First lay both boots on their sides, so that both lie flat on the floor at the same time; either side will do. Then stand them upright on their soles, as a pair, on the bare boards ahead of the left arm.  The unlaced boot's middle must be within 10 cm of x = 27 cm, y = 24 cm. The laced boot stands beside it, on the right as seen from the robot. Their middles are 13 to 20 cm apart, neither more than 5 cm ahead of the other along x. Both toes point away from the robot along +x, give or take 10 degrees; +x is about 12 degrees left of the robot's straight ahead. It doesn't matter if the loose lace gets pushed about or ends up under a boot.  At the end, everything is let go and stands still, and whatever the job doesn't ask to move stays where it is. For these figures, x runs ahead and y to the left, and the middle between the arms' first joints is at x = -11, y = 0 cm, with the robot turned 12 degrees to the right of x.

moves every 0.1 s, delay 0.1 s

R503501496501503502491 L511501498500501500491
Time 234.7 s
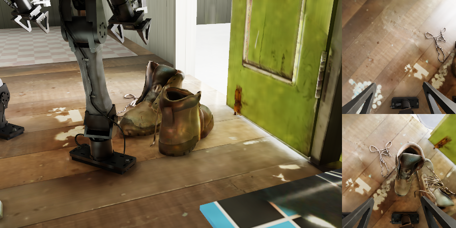C522 R469547529523588540590496456092 L371546582522588543590499456092

R507502492502506505491 L521501496500501500491
R510503487504510507486 L533502493500501500486
R512502483506513509490 L539503493500500500491
R510498483508513509495 L538503495500498499495
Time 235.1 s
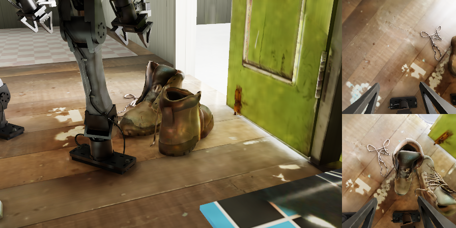C522 R472549527522590538587500451077 L378546579524588541587499451077

R509496483509514510490 L538504497501496499491
R508498485509514510490 L538503498502495499491
R508500485508514510495 L540502497502495499495
R508500485508514510490 L541502497502495499490
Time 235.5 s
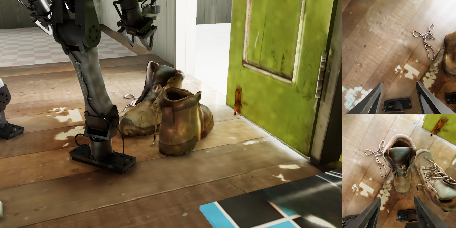C522 R476550522520590539578510439066 L392548574525589538585499448066

R508499485509514510490 L542500497503494498491
R507499485509514510495 L542496497505494497495
R506500485509514510490 L542495497506494496491
R506500486509514510490 L542495497506495496491
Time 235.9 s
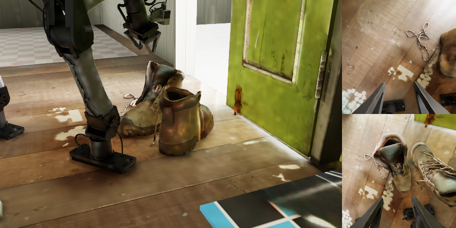C522 R480552516517590541566520428054 L406551570524590537585500447055

R506500486509514510495 L543497497506495496495
R506500486509514510500 L544497496506495496500
R505500486510514509500 L544498494506495496500
R504500487510513509500 L544498494506495495500
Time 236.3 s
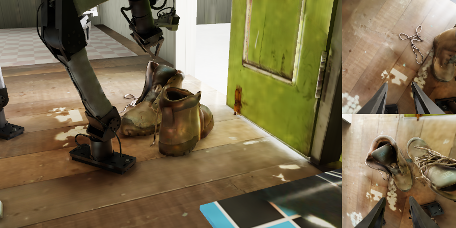C522 R483554511515589543551530420047 L419553566524589539584501446048

R504500487510513509500 L543499493506495495500
R505500488509513509500 L543499493506495495500
R504501488509513509500 L544499493506495495500
R503502488509513509500 L544500492506496495500
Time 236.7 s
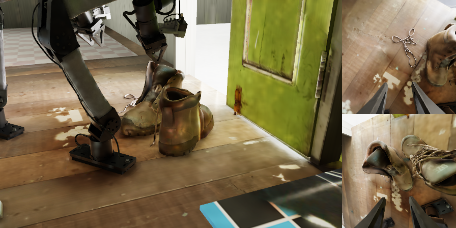C522 R487556505514588546535539415047 L433556561525587541584502446048

R503502488509513509500 L544501492506496495500
R503501488509513509500 L543502491506496495500
R503501488509513509500 L543503490506496495500
R502502488509513509500 L543504489506496495500
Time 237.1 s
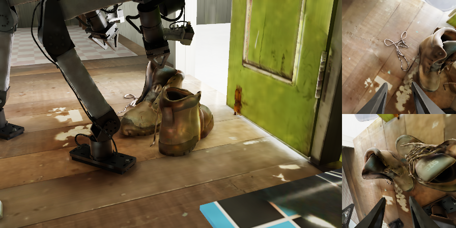C522 R490558500514586549518547413047 L446558556527586544584502445048

R501503488509513509500 L543505489506496495500
R500503488509513509500 L543506489507496494500
R500503488509513509500 L542507488507497494500
R500503488509513509500 L541507488507497494500
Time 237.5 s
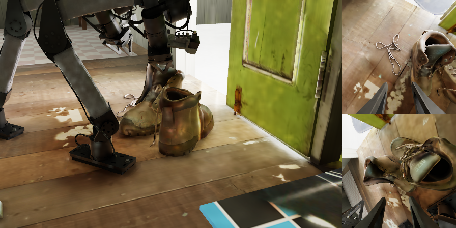C522 R494561495515584553498553415047 L461563550530583547583502445048

R500504487510514510500 L540506489507497494500
R501505487510515511500 L535505491506497494500
R499505489509513511500 L527505493506496495500
R499505491509511511500 L516501498505496496500
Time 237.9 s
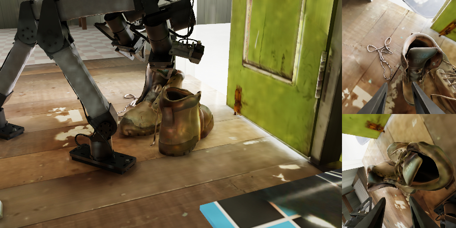C522 R496563490518582555483558420047 L471566545533581549583501444048

R498506492509511511500 L509498502504496497500
R498507492509510512500 L505496504503497497500
R496506495508509511500 L504496505503497497500
R495503498507506509500 L503498504503497498500
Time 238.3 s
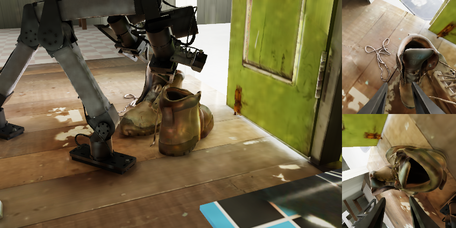C522 R499564485520579557470561426047 L473566544534579551583500445048

R494503499507505508500 L503498504503497498500
R495503499507505508500 L503499503502498499500
R495504498507506509500 L503499502
R495504498507506509500 L503500501
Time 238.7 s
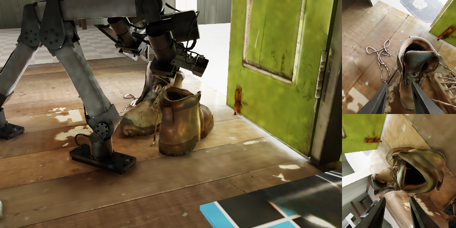C522 R500565483521578559464562430047 L474565545534578553585500447048

R494503499506505508500
R493502501505504508500
R492501503505502507500
R492501504505502506500
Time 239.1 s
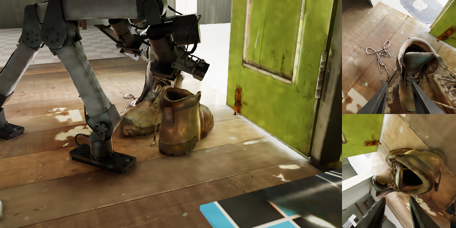C522 R501566482522578559460562433047 L474565546534577554585500447048

R492500503504501506500
R492500504504501506500
R493500503504501505500
R495499502503501504500
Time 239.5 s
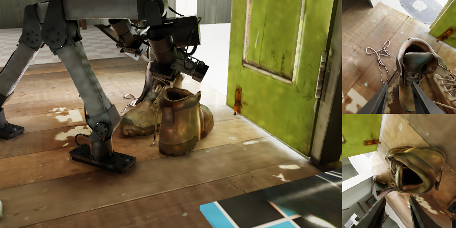C522 R500566482520577561458563435047 L475565546534577554585499447048

R496500501
R498500501
hold
hold
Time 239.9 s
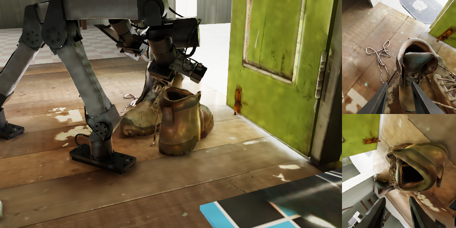C522 R499566483518576562455563436047 L475565546534577554585499447048

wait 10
R502508506500499499500
R504516512501497498500
R506523516501496498500 L506510506500501501500
R510522518501496495500 L512520512500501502500
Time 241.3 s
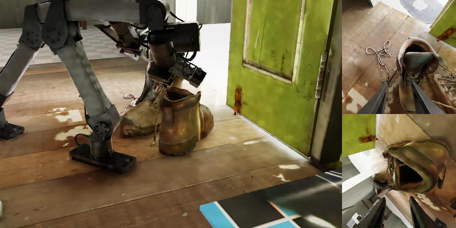C522 R498570485514576563454562436047 L474565546534578554585500447048

R514519518501498493495 L515526516500502502493
R515517518501500493495 L518528518500501500493
R515514518501501493491 L517522519500501497488
R513513517500501494493 L517520517500501496491
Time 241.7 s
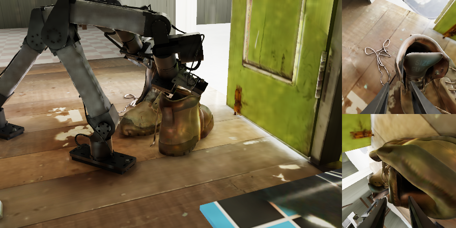C522 R499578490512575565456563435041 L477573549530579554584504446040

R510511514500501494494 L516518513500501497492
R508510511499501495500 L515515511499501496500
R506507506499502496500 L512513508499501497500
R503505503498501497500 L510510507499501497500
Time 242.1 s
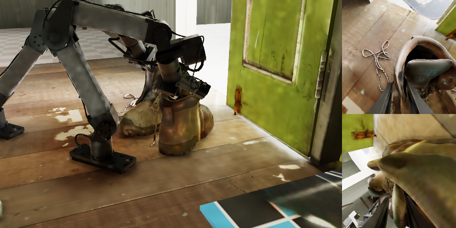C522 R502581495515574566458565437034 L479577552531578554584503446030

R501504501498501498500 L508507505
R499504500497500498500 L507508504
R499504500497500498466 L506508504500501499470
R498504500497500498466 L506508504499501499470
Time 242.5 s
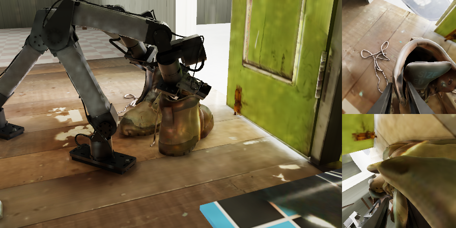C522 R503582495515574566457565437029 L480577553532578554584502446023

R500501500498500497477 L506507502499501499485
R501501500499499498477 L501505500500501501488
R501501500499499498477 L501505500499500500488
L501505500499500500488
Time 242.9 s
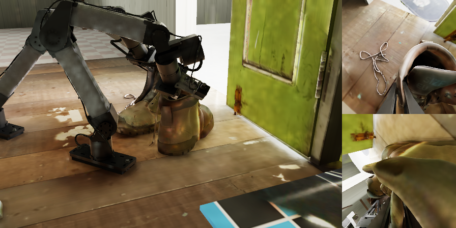C522 R502582495516574565457565437024 L481577553533577554584502446013

R501495500 L501499500
R501489500 L501493500
R501478500 L501482500
R501467500 L500472500
R502468500 L498473500
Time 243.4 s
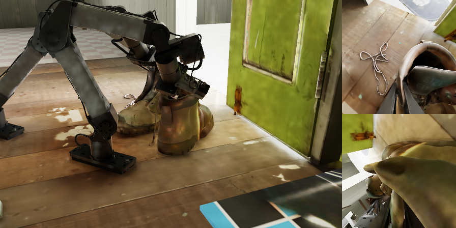C522 R502581495516576563458563435024 L482577553532578554583504445013

R503472501 L496475499
R504478503504500498490 L494477499499499497490
R505480503504500498490 L493477499499499496490
R505480503504500498490 L493477499499499496490
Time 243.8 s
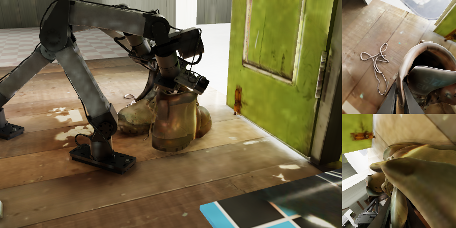C522 R501579495515577562457561434023 L483576554531579553583505445013

R505480503504500498490 L493477499499499496490
R505482503504500497490 L493477499499499496490
R505486504505500497490 L493478499499499496490
R505489504505499497490 L494478498500499496490
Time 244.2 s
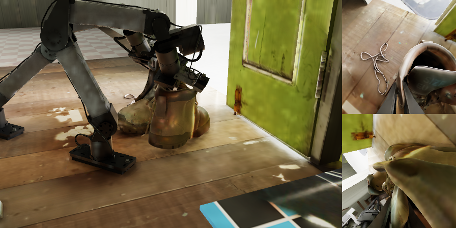C522 R501576495514578561456560433022 L483576554531579553583505445013

R506490505504499496490 L495479498500499496490
R506491505504499496490 L496480498501500496490
R506492504504499496490 L498480499501500496490
R505494504504499496490 L502482500501500495490
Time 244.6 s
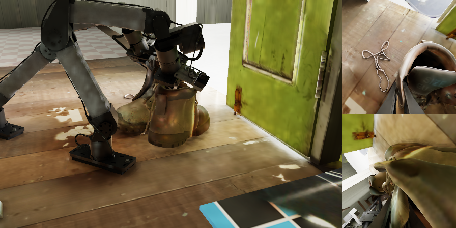C522 R501575495514577562456561434022 L480575553529581552583506445013

R505495503503499496490 L507486501502499494490
R505497502502499496490 L509491502502499494490
R504498501501500497490 L508496502502499495490
R503499500 L507499503502499496490
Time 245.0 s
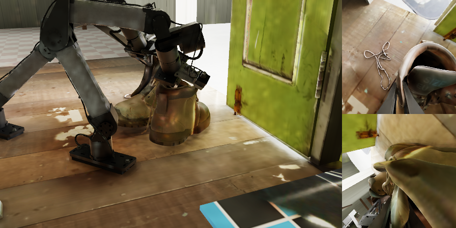C522 R502574496515575564457563436022 L480572553530580552583504445013

L507499503502499496490
L507497503502499497490
L505497502502499497490
L503498502
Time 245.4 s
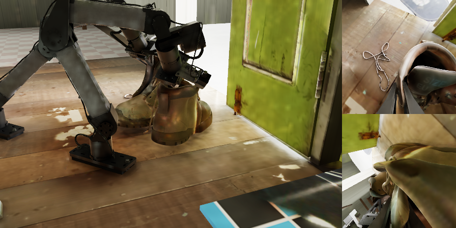C522 R502574496516575564458564436022 L481571553532579552583502445013

L501503502
L499503501
L499502500
hold
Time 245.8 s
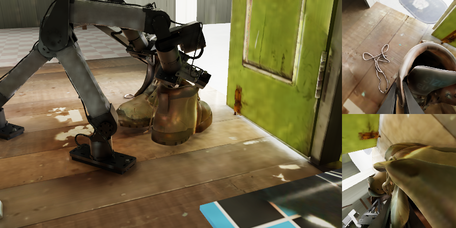C522 R502574496516575564458564436022 L482571554533578553584502445013

hold
L497496507500502501490
L494493514500504502490
R500499504500499500490 L490486524501509504490
R501497508500498500490 L486480534501512505490
R502496509 L486479533501512504490
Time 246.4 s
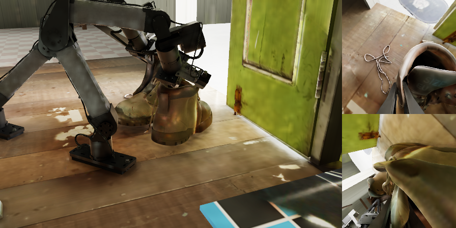C522 R502574496516575564458564436022 L480570558533578553582504443013

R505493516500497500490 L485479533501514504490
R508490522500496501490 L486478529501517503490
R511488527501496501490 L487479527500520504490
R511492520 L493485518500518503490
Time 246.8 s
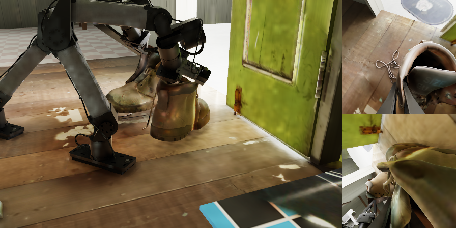C522 R502572501513574566462565434022 L474564571533578553578509438013

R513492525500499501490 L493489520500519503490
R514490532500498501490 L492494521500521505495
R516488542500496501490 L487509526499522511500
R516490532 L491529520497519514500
